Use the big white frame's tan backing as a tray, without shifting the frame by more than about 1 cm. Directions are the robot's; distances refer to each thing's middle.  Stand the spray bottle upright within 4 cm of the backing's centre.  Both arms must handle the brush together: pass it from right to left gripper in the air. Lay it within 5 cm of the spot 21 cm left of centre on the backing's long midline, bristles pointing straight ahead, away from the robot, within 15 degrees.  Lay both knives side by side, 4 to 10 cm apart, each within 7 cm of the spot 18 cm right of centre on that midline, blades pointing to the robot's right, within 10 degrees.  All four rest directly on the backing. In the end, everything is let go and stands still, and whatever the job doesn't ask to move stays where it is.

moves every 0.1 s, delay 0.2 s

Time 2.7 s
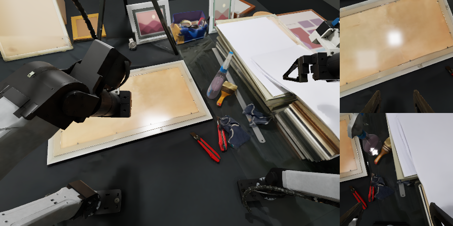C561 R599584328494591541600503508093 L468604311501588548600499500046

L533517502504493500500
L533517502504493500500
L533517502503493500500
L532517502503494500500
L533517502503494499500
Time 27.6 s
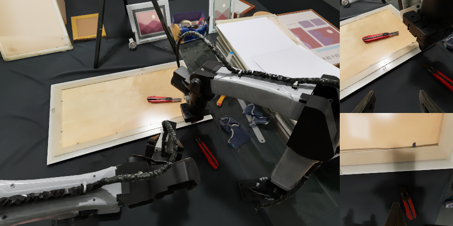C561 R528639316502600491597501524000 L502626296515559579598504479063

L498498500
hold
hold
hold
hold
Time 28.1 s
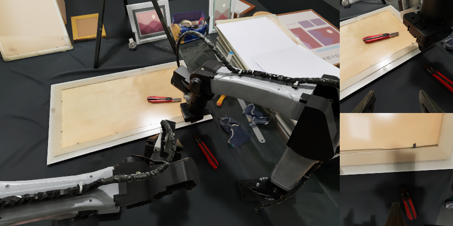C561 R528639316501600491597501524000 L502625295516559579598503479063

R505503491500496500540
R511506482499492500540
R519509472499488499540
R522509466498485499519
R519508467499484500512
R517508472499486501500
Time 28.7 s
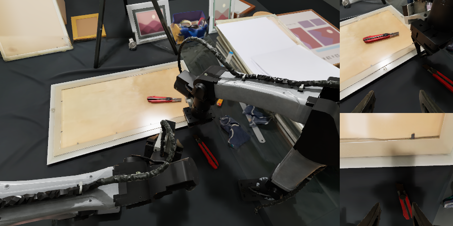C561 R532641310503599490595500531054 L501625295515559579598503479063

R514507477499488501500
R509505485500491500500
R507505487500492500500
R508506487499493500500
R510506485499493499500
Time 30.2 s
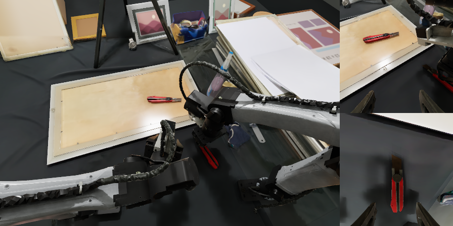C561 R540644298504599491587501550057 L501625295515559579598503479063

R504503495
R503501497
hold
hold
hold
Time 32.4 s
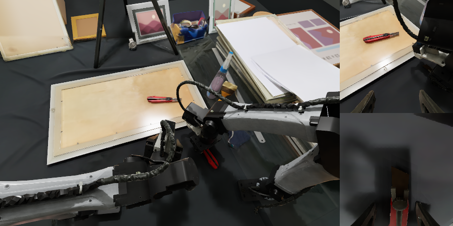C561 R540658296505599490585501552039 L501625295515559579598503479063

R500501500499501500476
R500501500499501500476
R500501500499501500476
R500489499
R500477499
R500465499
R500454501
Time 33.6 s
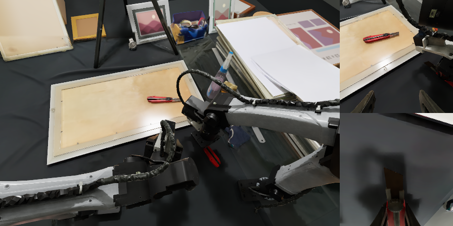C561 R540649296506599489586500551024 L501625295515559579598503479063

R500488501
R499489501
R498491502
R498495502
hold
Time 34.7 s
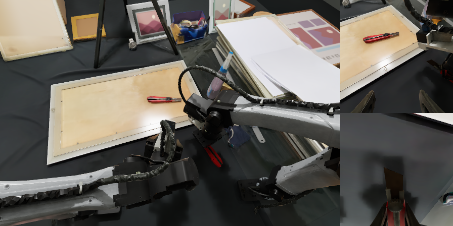C561 R538644297503599490587502549024 L501625295515559579598503479063

R486501525497527497490
R487501524496528496490
R487500524496529497490
R487500525497530497490
R488501524497530497490 L504504507500503500500
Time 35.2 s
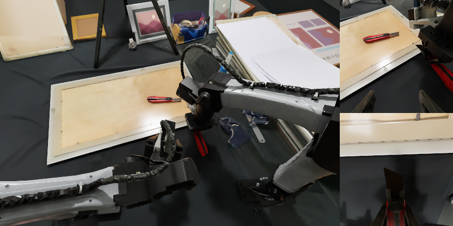C561 R529640310498600491598504520024 L501625295515559579598503479063

R487501524496530497490 L507508514500506500500
R488502523496528496490 L510511519500509500500
R490504520496526496490 L514511519499511500500
R494505515496522496490 L518509515499513499500
R499508508496516496490 L518506509499511499500
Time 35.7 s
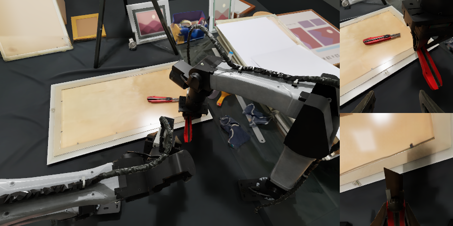C561 R522636321494599492599505487024 L501628301517558580597504477063

R500508507496513496490 L517508506499510500500
R500509507496512496490 L515509505498509501500
R498509509497511497490 L512510506498508501500
R499510509497511497490 L511510507498508501500
R499510509497510497490 L511510506498508501500
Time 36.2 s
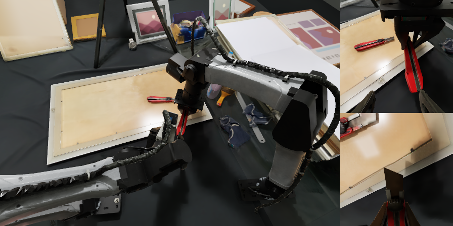C561 R519635324493599491596504472024 L504629305524557579595502470063

R499510509498510497490 L511510506498508501500
R499510508498509497490 L511510505498508501500
R501511506498507497490 L510508503498507501500
R502512504497505497490 L509507501498505501500
R503513503497503497490 L508506499499504500500
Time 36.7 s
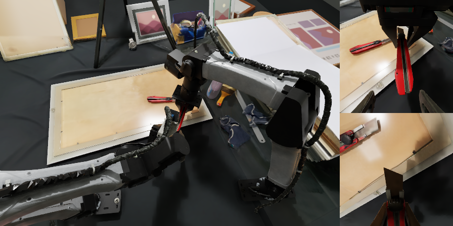C561 R518634327492599491593504463024 L506631307527557577594503465063

R503513503498502497490 L506506499499504500500
R502513503498502497490 L506505499498504500500
R502512503498502497490 L506505499498504501500
R502511502498502497490 L505504500498503501500
R502507501 L504503500
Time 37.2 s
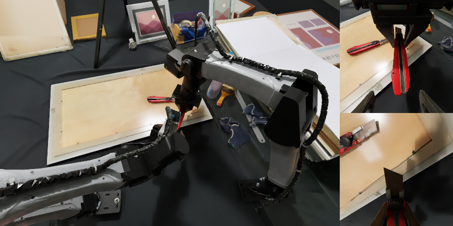C561 R518635327492599490592503461024 L507631307528558577593503463063

L503499501
L502497501
L502497501
L501497501
L501496501
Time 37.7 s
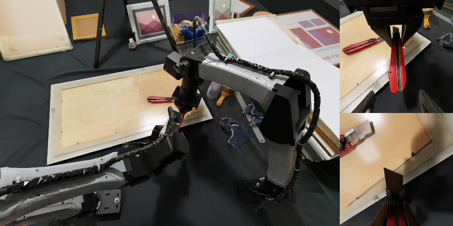C561 R518637327494599488592501460024 L507633307529560575592503461063

L501497501
L501497501
L501498501
hold
hold
hold
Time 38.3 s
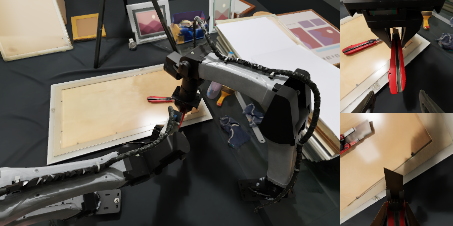C561 R518637327494599488592501460024 L508632307530559575592503461063

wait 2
L502507507
L505513514500498500500
L507516518
L510514518
L512509517
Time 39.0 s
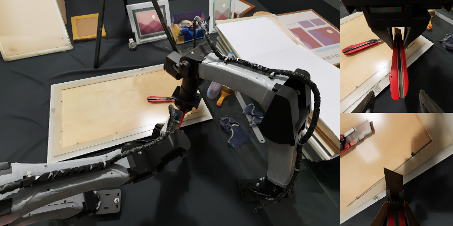C561 R518637327494599488592501460024 L508635310527560575593504463063

L513507517502502497500
L511504511502502498500
L508502505501502498500
L506498501
L505498500
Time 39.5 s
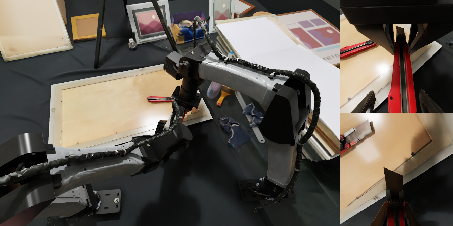C561 R518637327494599488592501460024 L510640316526559576593504465063

L503499500
L502500499
L502500499500502500460
L501501499500501500460
L500501500500501501460
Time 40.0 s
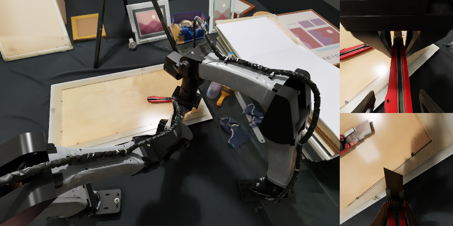C561 R518637327494599489592501460024 L512640316528559576593503464045

L500501500500500501470
L500501500500500501470
L500501500500500501470
R500499500500500500540
R500499500500500500540
R500499500500500501534
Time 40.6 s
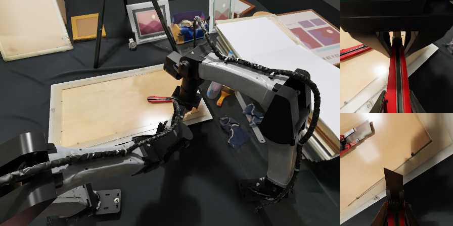C561 R518637328494599489592501460027 L512640316528559576593503463031

hold
L500498500
L500498500
L500498500
R502490504501500501500
R504479509502500502500 L500498500
R507467514503500503500
R508459517504499504500
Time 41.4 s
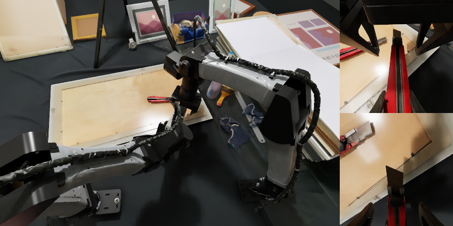C561 R518636328494599489591501459064 L512640316528559576593504463031

R520471511507500500476 L495499511500507499490
R531484504509500496476 L490501523500513499490
R539499498511501492487 L485501534501520499490
R539507501515502492500 L486503534501526499490
R537513505517502492500 L492503530501531499490
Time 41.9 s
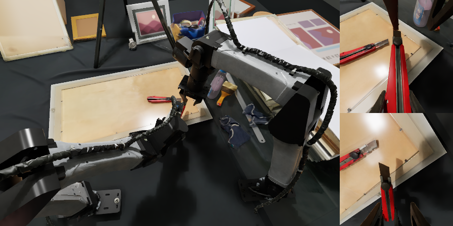C561 R527627331495600496590503457041 L507641324531560574591503459031

R536514509519503493500 L497504527501535498490
R534513514520503493500 L500506527501536498490
R534512518521504493500 L502502529502537497490
R533511523522504493500 L503498529503537496490
R534512525522504492500 L501499526503537497490
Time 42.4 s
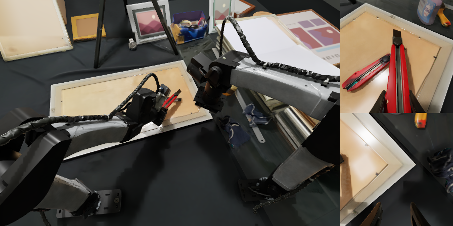C561 R541634328505599509590499456041 L499644339547562563579502439031

R533511530522504491500 L498503522501537498490
R532510534523504491500 L496507519499537498490
R529508540523503490500 L494510517498536498490
R527506542523503490500 L493511515497535497490
R524503546522503490500 L491513512496535497490
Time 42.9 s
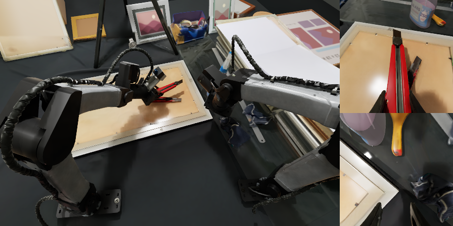C561 R556641333518595527587498450041 L495642359566560546554505416031

R522504547522503490500 L491513511495535497490
R521506548520503489500 L491516505493532496490
R521511547518503488500 L492520499492530496490
R515509534513502491500 L496528484490522495490
R509504522509501494500 L500534476489515494490
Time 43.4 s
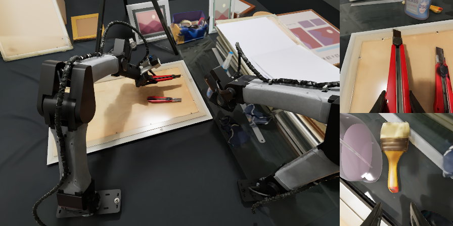C561 R565644347529584546584501446041 L491644377576561524522510403031

R503500512506500496500 L503534470489509494490
R502501508504500496500 L505528478491506493490
R502502505503500497500 L505520482493504493490
R502503504502500497500 L505515485493503493490
R502504503501500497500 L505511485493503493490
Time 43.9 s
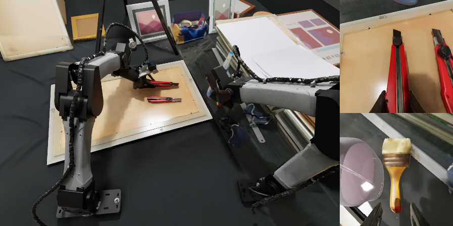C561 R568645353533579552584502445041 L489653376577563511509507401031

R502504501 L505509486493503493490
R501503500 L505509486493503493537
L505509486493502493537
L504507488494502494532
L502506490495501496500
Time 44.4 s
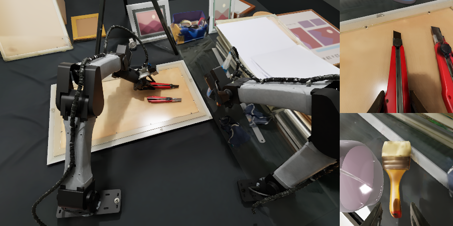C561 R568646354535577553584500445041 L490655375579561509507506400065

L501505494496500497500
L499504496497500499500
L498503498
L495498498
L491493499
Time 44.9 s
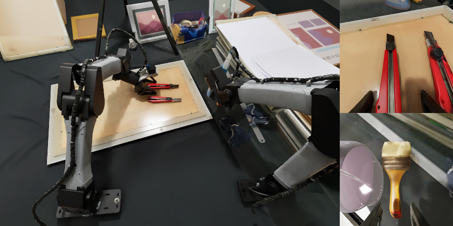C561 R568646354535577553584500445041 L491656372582557506506501400067

L487486499
L484480500
L485477502
L488474503503500502500
L491473504504500502500
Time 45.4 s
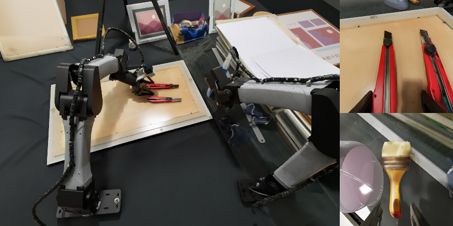C561 R568646354535577553584500445041 L487655371582557503507497400067

L493473504505501502500
L493472505506500502500
L493471506506500502500
L493470506506500502500
L493468507507500502500
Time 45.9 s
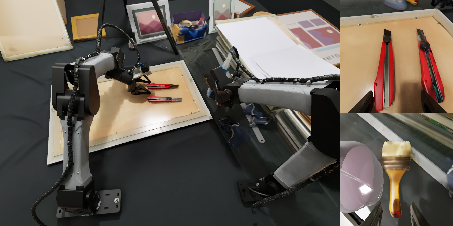C561 R568646354535577553584500445041 L484653370582558502506494400067

L494468507508500502500
L496471506507500502500
L497471507508500501500
L498471507508501501500
L498471508508501501500
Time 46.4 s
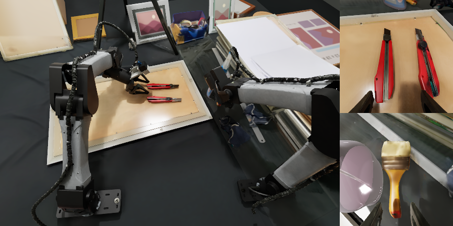C561 R569646354535577553584500445041 L483652369582558502507493400067

L499471508508500501500
L499474508508500501500
L499477506507500501500
L499483505505500501500
L499491504503500501500
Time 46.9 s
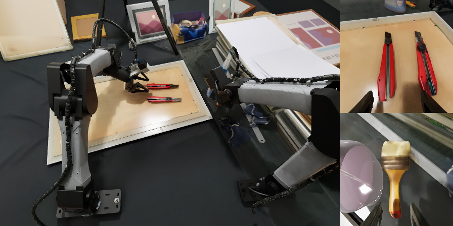C561 R569646354535577553584500445041 L482647371582557503506497400067

L499499502
L499504499
L499504499
L499504499
L500503499
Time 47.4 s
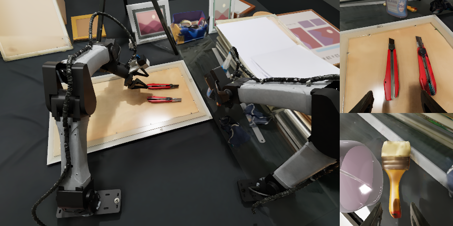C561 R569646354535577553584500445041 L482643372582557505506501400067

L500503500
L500503500
L500503500
L500502500
L500502500
R501511501 L500502500
R503520502500499500500 L500502500
R502522502 L500502500
R503521502 L500502500
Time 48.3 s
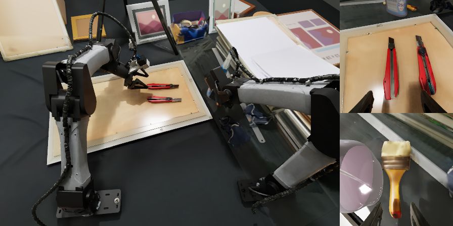C561 R569648354535577553584499445041 L482644372581558505506501400067

R501514505 L500502500
R501512506503499502500 L500502500
R501511505
R501508504 L500502500
R500506504
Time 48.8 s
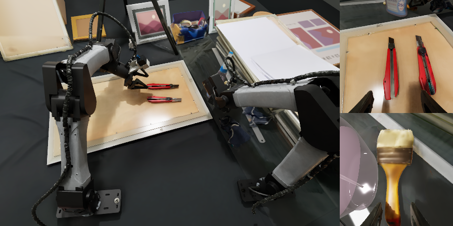C561 R569655354535578552584499446041 L482644372581558505506501400067

R500506504
R501508502
R502510501
R502508501
R502505502
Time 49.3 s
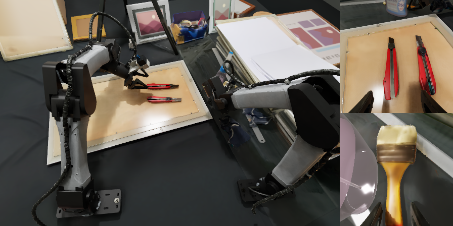C561 R569658354534578553584500446041 L482644372581558505506501400067

R501502502
R502502501
R503502500
R503502500
R502502500
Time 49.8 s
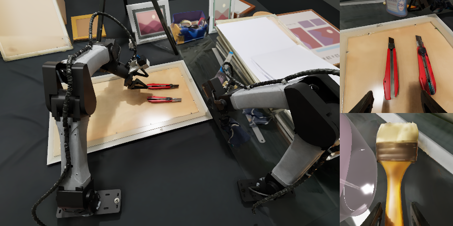C561 R569659355534577554584501446041 L482644372581558505506501400067

R502502499
R502502499
R502502499
R501502499
R501502498
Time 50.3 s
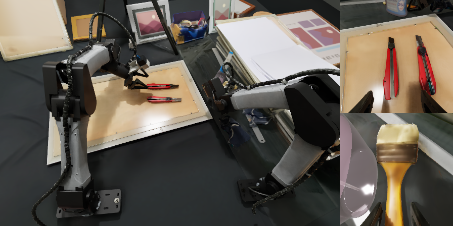C561 R569659355534577555585501447041 L482644372581558505506500400067

R501502498
R501502498
R501502498499501499460 L500497497497494502526
R501502498499501499460 L500493493493488503526
R501502498499500499478 L500489488489481505514
R500501499499500500478 L501474490491478506500
R500501498499500500478 L502463496493475506500
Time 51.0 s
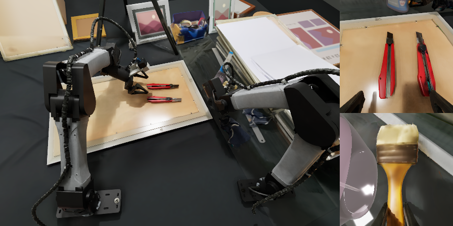C561 R569659356534577555584501446023 L481649369580560505512493401092

L503463498494474506500
L504469495491474506500
L503476492489474506500
R500489495 L502477492489473506500
R500477491 L501477491489472506500
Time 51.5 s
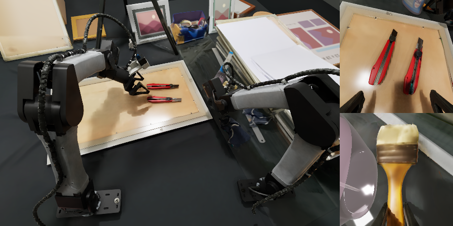C561 R569659356534577555584501446023 L480641363570569518542479412092

R498473478 L500475491489472506500
R494469470 L500475491489472506500
R490470465503500501490 L499476489489472506500
R486470467506500502490 L498478487488472507500
R490473482508501503490 L498479484488472507500
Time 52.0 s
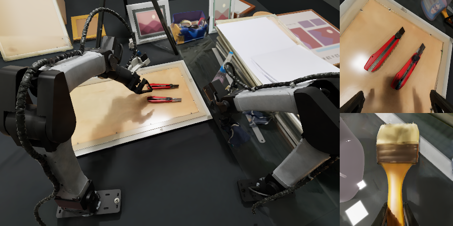C561 R570657344536580548585494447023 L480636359557578525569471433092

R495476496509503502490 L497479483487472507500
R497478507510503502490 L496479482487471507500
R496478511511502502490 L496479482487471507500
R497478513511502502490 L496476484489471507500
R497478513511501502490 L496472486490471507500
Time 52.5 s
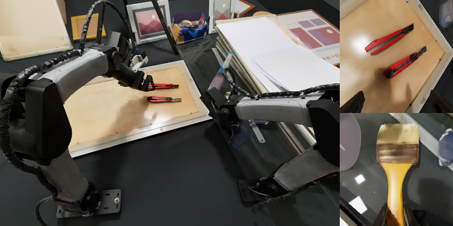C561 R568656337535581546585494447022 L479633351542588524587469463092

R497480512510501502490 L496470486491471507500
R497484510508501502490 L495470485491471507500
R497491506505500501490 L495471483490471507500
R497497503 L494472481489471507500
R497499502 L494474481489471507500
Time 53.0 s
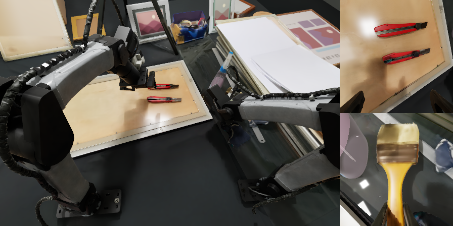C561 R568650340535578552584499445022 L480627346527594520596473496092

R497500501 L493478480488471507500
L493484479487473508500
L494489480488476508500
L494494482488479508500
L494498485491485506500
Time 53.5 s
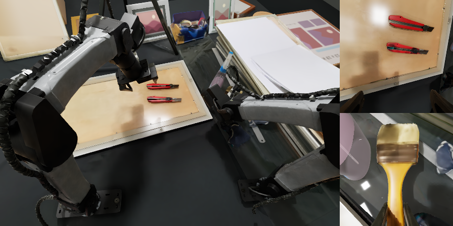C561 R567650340535577553584500446022 L480618341518597515594479525092

L494497488493486506500
L494495488494486506500
L496493489494486506500
L497492489494486506500
L496495490495489506500
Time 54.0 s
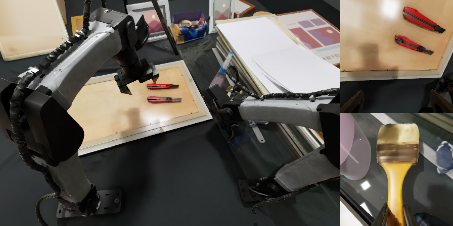C561 R567650340535577554584500446022 L480616337512599506589487544092

L495498492496492505500
L495499493498495505500
L496499495499497504500
L497498497500498504500
L497498497501498504500
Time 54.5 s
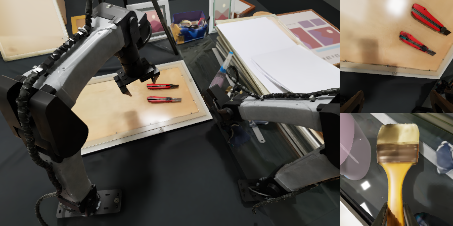C561 R567650340535577554584500446022 L480615335509600502585491552092

L498498498501499503500
L498499498
L498499499
L498499499
L499499498
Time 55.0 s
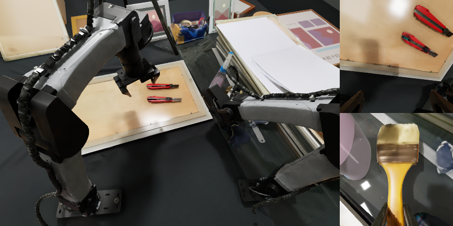C561 R567650340535577554584500446022 L479615335506600503585493553092

L500499498
L500499498
L500499498
L500498499
L500498499
L500497500
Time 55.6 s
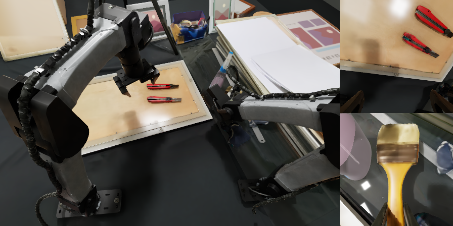C561 R567650340535577554584500446022 L479616335506600502585494553092

L500497500
L501497500
L501497500
L500498500
hold
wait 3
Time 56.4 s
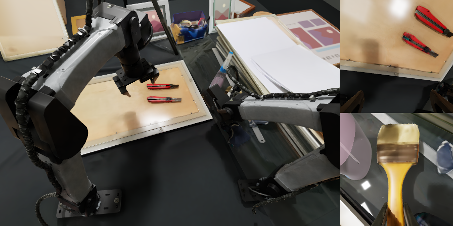C561 R567650340534577554584500446022 L479615334506600503585493553092

R498498487
R496495475
R494492462
R499490455
R502489453501504499490
R505490453501506497490
R500491458501503496490
